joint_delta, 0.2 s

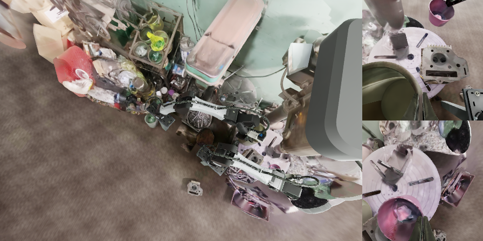R joints -75 80 76 -62 -21 -29, 138 -528 673, 44 -27 -86, -65 -75 -10, 4. L joints -64 123 114 -34 19 16, 206 -314 672, 1 -77 -63, -100 -2 1, 7. Camera -171 -114 1680, 19 17 -97, 67 -74 0

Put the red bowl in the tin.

R500500500500500500496 L497508456553507511493
